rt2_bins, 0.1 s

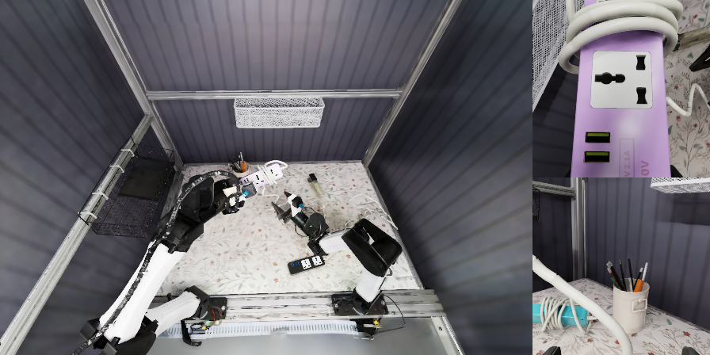R 363 -16 204, 74 65 16, 66 -75 5, 71. L 293 126 396, 76 -53 -38, -61 -37 -70, 49. Camera -86 49 912, 63 -1 -78, -2 -100 -1

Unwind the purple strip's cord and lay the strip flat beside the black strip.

0 131 130 128 128 128 128 66 128 128 128 128 128 128 229
